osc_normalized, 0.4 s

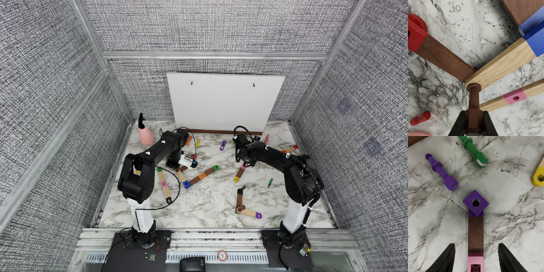R 397 -199 64, 44 -29 -85, -55 -83 0, 50. L 331 213 76, 2 13 -99, -98 21 1, 20. Camera -124 59 886, 64 0 -77, 0 -100 0

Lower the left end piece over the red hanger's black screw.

[0.000, 0.000, 0.000, 0.000, 0.000, 0.000, -0.08, -0.002, -0.001, 0.014, -0.002, -0.004, 0.003, 0.05]
